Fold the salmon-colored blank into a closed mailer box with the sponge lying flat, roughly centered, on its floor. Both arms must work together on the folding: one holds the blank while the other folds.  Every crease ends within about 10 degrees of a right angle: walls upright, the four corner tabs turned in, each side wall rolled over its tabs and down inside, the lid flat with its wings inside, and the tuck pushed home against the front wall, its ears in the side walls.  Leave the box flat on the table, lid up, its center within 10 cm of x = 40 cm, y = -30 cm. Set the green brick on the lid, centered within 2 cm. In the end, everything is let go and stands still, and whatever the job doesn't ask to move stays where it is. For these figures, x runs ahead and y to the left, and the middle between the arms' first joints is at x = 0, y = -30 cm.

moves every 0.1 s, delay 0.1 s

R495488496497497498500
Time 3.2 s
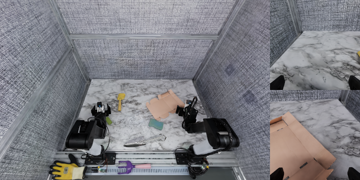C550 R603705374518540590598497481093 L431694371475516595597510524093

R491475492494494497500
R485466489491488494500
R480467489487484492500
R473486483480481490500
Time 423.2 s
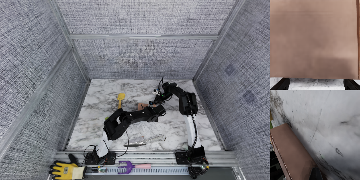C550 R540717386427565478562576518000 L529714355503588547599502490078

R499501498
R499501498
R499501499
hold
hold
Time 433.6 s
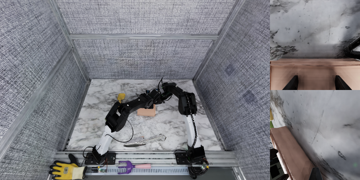C550 R539717386427564477562577518000 L524710378504590544600500491053

L497501496
L498501497
L499501498
hold
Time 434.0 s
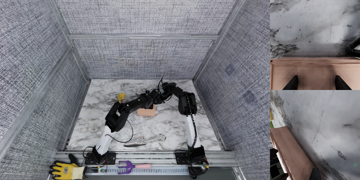C550 R539717386427564477562577518000 L524710378504590543600500491053

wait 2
L500500497
L500500495
L500501493
L500501492
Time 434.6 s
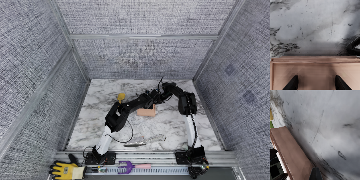C550 R539717386427564477562577518000 L523710377503590543600501491053

L501501495
L502501497
L503501500
L503501500
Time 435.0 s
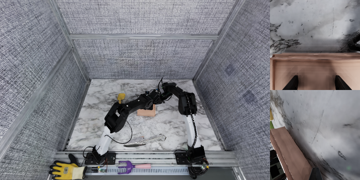C550 R539717386427564477562577518000 L523710376502591542600501491053

L503501500
L503501500
L503501500
L502501499
L502501500
L502501500
L502501500
L502501500
L502501500
hold
L502501500
hold
L501499500
L501496500
L503495504
L504495507
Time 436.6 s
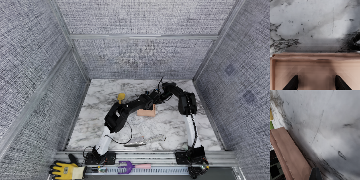C550 R539717386427564477562577518000 L523710375502591542600502491053

L504494510
L505495515
L505495519
L504495521503499498500
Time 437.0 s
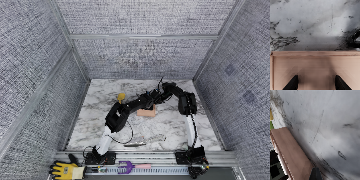C550 R539717386427564477562577518000 L524709375502592540600502490053

L504495522503499498500
L503495519503499498500
L502495517503499498500
L500494516504499499500
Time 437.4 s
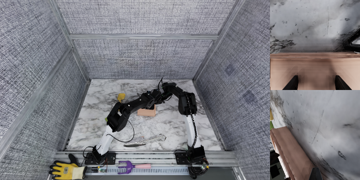C550 R539717386427564477562577518000 L525710376502592539599502490053

L500494516504499499500
L500494516504499498500
L500494516504499498500
L499494515504498498500
L499494513503498498500
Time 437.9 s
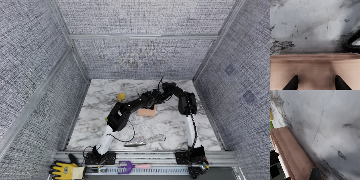C550 R539717386427564477562577518000 L525710377502592539599502490053

L501495510503499498500
L502496506
L502498503
L501498501
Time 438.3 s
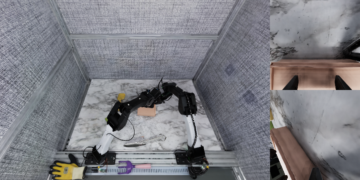C550 R539717386427564477562577518000 L525709380504591541600500490053

hold
hold
hold
R514499502500503500500 L500497500
R529497504500505500500 L500495500
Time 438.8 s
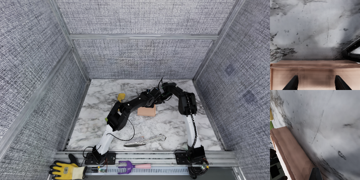C550 R539717386427564477562577517000 L525709380504591542600500491053

R535495505500506500500 L500494500
R541493501502509501500 L499494499
R540492492502512501500 L498497498
R530493489502510501500 L498498497
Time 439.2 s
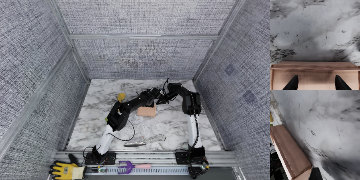C550 R552717384425564483563577508000 L526708381504590542600500491053

R525493489504512502500 L504497493498500502481
R523496486505513502500 L510496489497500502481
R517499485503511502500 L511497489497500501490
R512498484504513502500 L512503485496499502482
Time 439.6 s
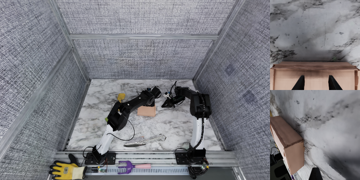C550 R561715374423564491564577499000 L528705381505590543600499490035

R509499484506514503500 L512507481494499502482
R507500479504514503500 L512507483495499502491
R505498495505510503500 L514505481494499502488
R502498510506506502500 L516504481494498502489
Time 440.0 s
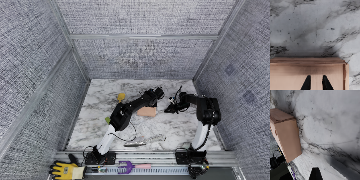C550 R563714365422563501563577492000 L532705378504591541599500489010

R500500514505503502500 L519504481494498501491
R499501509502502502500 L516507481493498502500
R499501506 L509509483493498502500
R499501505 L506509485493498502500
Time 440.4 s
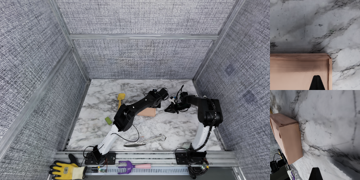C550 R563714368422563505562578493000 L538704375504592539599500490000

R500502504 L505509485494498502500
R500502502 L508508485494499501500
R500503501 L508508485494500501500
R500503501 L508509484494500501500
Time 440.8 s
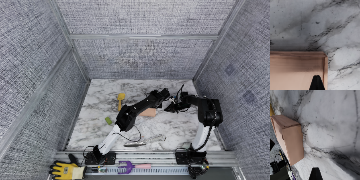C550 R563713369421562506561579494000 L540705374503593538600501490000

R500503500 L508510485494499501500
R500504500 L507510485494499501500
R500503500 L506510486494499501500
R501502500 L502509487495499501500
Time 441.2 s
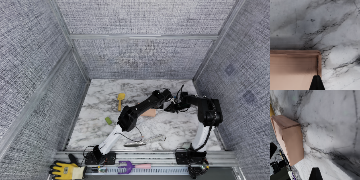C550 R563714369421561506561579493000 L542706373503593536600501490000

L501507488495499501500
L501506489496499501500
L501506489496500501500
L501507490496500500500
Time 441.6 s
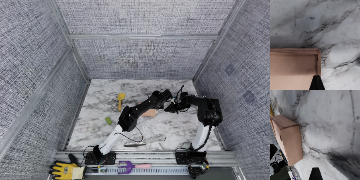C550 R563714369421561506561579493000 L542706373502593536600501491000

L501506491496500500500
L500506493497500500500
L499505495
L498505497
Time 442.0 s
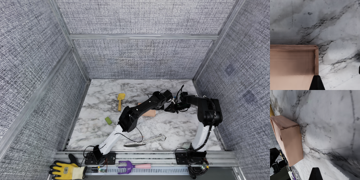C550 R563714369421561506561579493000 L543707370502594533600501491000

hold
hold
L501497501
L501497502
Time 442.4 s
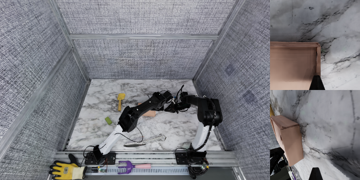C550 R563714369421561506561579493000 L542708370502595532600501491000

L501497502
L501497502
L501497502
L501497502
L501497501
L500497501
L501494506506500499500
L501492511512500497500
L500489519516499496500
L501489526518499496500
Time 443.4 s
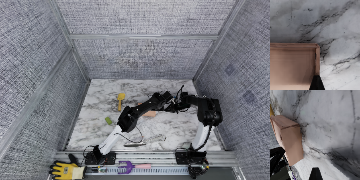C550 R563714369421561506561579493000 L542709370503593537600500491000

L503488530518499496500
L504489524514500497500
L503489521510500498500
L501489520507500498500
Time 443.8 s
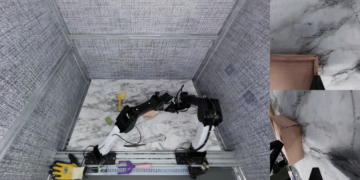C550 R563714369421561506561579493000 L544709375506588547600498491000

L500490520505500499500
L499491521505500500500
L498493520504499500500
L497501511502500502500
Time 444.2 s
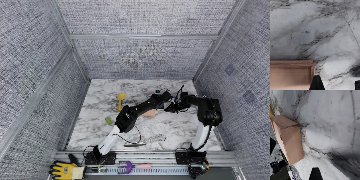C550 R563714369421561506561579493000 L545705378509586550599495490000

L496508504501500503500
L496508503501500503500
L496508503501500503500
L497506504501500503500
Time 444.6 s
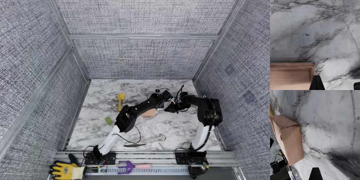C550 R563714369421561506561579493000 L545706378508586550599496490000

L498504504
L498504504
L498504504
L499503504
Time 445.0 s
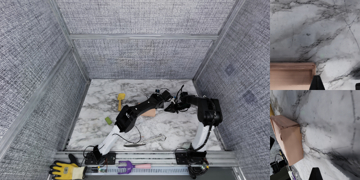C550 R563714369421561506561579493000 L544706379507586550599497490000

L500502503
L501499503
L500496502
L500496501
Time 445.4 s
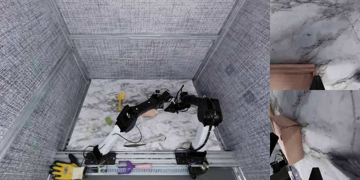C550 R563714369421561506561579493000 L544707379507586551599498490000

L499498500
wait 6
L498500499
L497501498
L495502497
L494502497
L497497498
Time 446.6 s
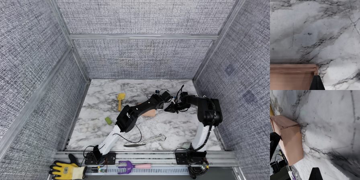C550 R563714369421561506561579493000 L543709379505586550600500490000

L498496499
L498496499
L498496499
L498496499
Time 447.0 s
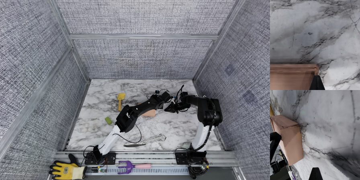C550 R563714369421561506561579493000 L543709379506586550600499490000

L498496499
L498496499
L500496499
L501496499
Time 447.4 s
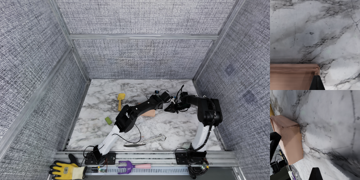C550 R563714369421561506561579493000 L543709379506586550600499490000

L501496499
L501496500
L501497500
hold
hold
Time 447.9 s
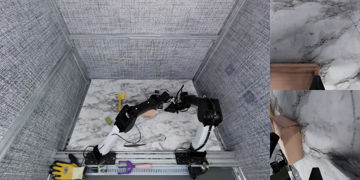C550 R563714369421561506561579493000 L543708379506586551600499490000

hold
L501501499
L501502498
L501504498
L501504497
L502504496
L503502495
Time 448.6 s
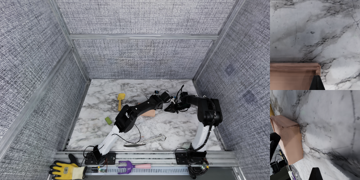C550 R563714369421561506561579493000 L542709378505586550600499490000

L504502494
L505502493
L505502494
L505501496
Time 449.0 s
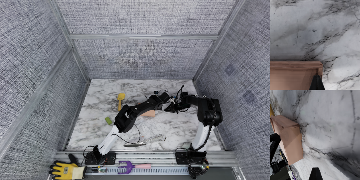C550 R563714369421561506561579493000 L541709377505587550600500490000

L506500497
L507500498502499498500
L507500498502499498500
L506500498
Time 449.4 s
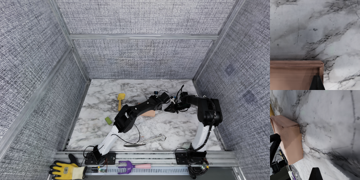C550 R563714369421561506561579493000 L541709377505587550600500491000

L505500498
L504500499
L502499500
hold
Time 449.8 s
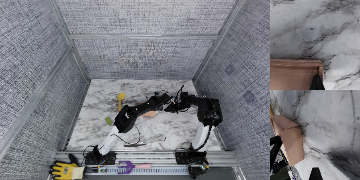C550 R563714369421561506561579493000 L542709376506586551600498491000

hold
hold
hold
hold
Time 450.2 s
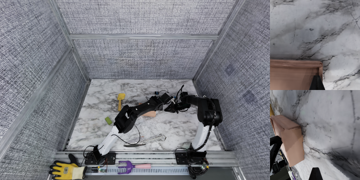C550 R563714369421561506561579493000 L543709377506586551600498491000

hold
L498494500499501500500
L498488500498501500500
L493487500495502501500
L489486500493503501500
L477490500487505502514
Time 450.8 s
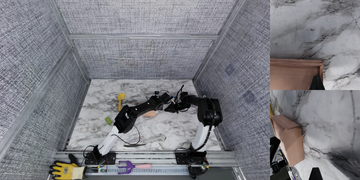C550 R563714369421561506561579493000 L542707376506586550600498491000

L462494502481507504507
L452496505477508505509
L449497503475509505500
L464499497480509503500
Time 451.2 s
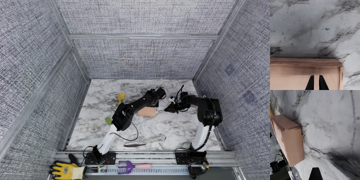C550 R563714369421561506561579493000 L529704380504593536599500489011

L468504491479510504505
L470508489478510504505
L472507491479510503500
L471516493480508504500
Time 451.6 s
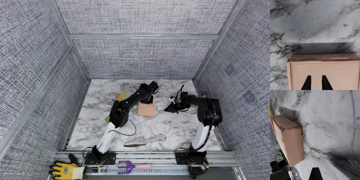C550 R563714369421561506561579493000 L521699381505597525598499483016

L470526491479507506500
L476528489481506506500
L482525489483506504500
L485521490485505503500
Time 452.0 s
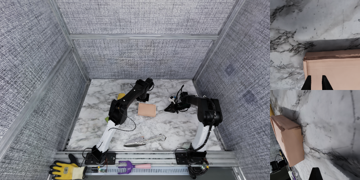C550 R563714369421561506561579493000 L514701382502599514598501479016

L489518492488504502500
L489520493489503502500
L489523492490502502500
L488524493491502502500
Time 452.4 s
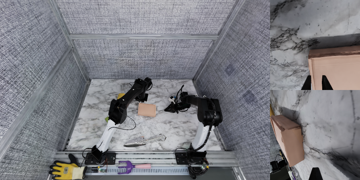C550 R563714369421561506561579493000 L512701382502599511597501477016

L488524494491501501500
L491516496493501500500
L495509499495501498500
L497507497495501498500
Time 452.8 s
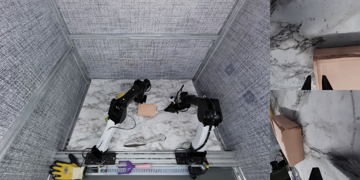C550 R563714369421561506561579493000 L509705381499600507597503477016

L498508496495501499500
L497507496495501499500
L497507496495501499500
L497507496495501499500
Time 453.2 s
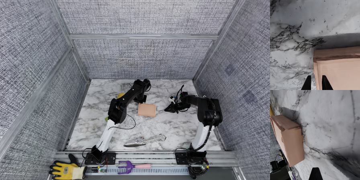C550 R563714369421561506561579493000 L509705381500600507597502476016

L497506496496500500500
L498506496497500501500
L499506496497500501500
L499506496
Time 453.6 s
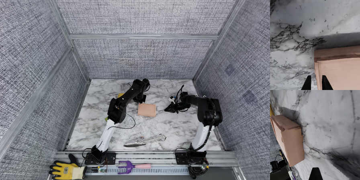C550 R563714369421561506561579493000 L509706381501600505597500476016

L499506497
L499505499
L500504500
L500503500
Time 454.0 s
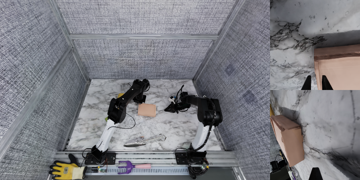C550 R563714369421561506561579493000 L508706380501600504597500476016

L501502501
hold
hold
hold
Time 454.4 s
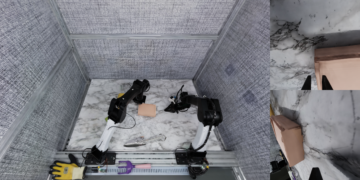C550 R563714369421561506561579493000 L508707380500600503597500476016

L501498501
L501498501
L501498501
L501498501
L501498501
R499491500500500493500 L499497501499499493496
R499483500499500487500 L496495501497498486500
R497476501499500480500 L493496501496497481494
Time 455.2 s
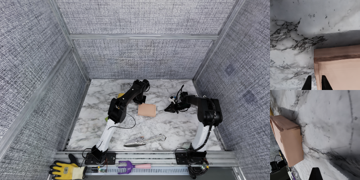C550 R564714369424565505564576492000 L508710379503600500597497477013

R493470502499500476500 L492488503497497477500
R488474502499501473514 L494487504499497475500
R487481500497503471506 L499489504499498473500
R487488499495504470505 L502490503500499472492
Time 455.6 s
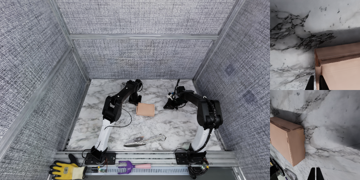C550 R559707371441581504580559495009 L503710379523597493596476484008

R489489500496505470500 L503492503499499472492
R490489502497506470500 L504495503499499473500
R492494502496506469500 L506496502499499473500
R492501501494506468505 L508500502499499475500
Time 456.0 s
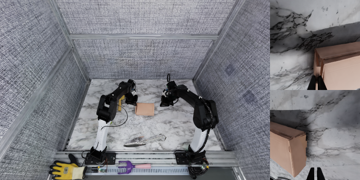C550 R551701374464593504593536494004 L501711380545589490588454491004

R493505500494506468505 L511503501500499476497
R500505496495506476500 L511502501501501482497
R503505495496506480500 L510501500502502489497
R504505496497505483500 L508500499502502494497
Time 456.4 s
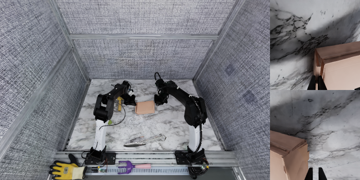C550 R546702374486599500599514493009 L502712381560580491580440495004

R501504501498504485500 L508500498502502495497
R499505500499503488500 L507500497501502496497
R498506497499502491500 L506500496501502496497
R500506497499502493500 L505500496500502497497
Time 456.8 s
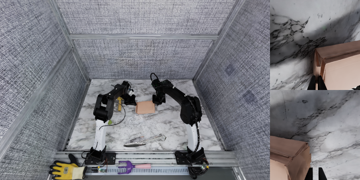C550 R545704375495600499599505490009 L502712381562578492578438494004

R500507499500502495500 L504500497
R499507500500502496500 L502499498
R499505499500501497500 L502499498
R498504499501501497500 L501499498
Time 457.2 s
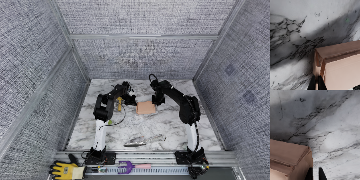C550 R545705375498600498599502489009 L503712381563577491577436494004

R497503499 L501500498
R497503499 L501499498
R497503499 L501499498
R497503499 L501499498
